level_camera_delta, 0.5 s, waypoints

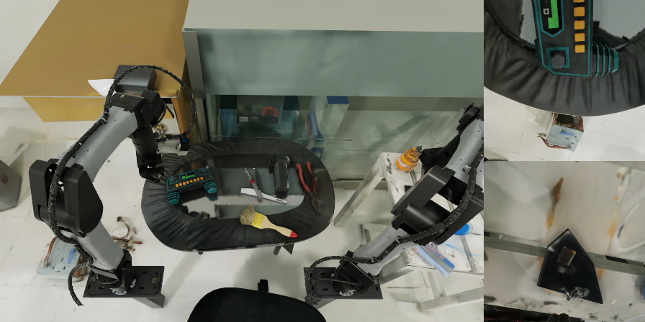R 514 673 390, 0 100 2, 13 2 -99, 3. L -248 711 457, -1 100 0, 28 0 -96, 93. Camera 872, 1 83 56, 100 -1 0

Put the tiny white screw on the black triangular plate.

R498520499498502501497 L500500500500500500501
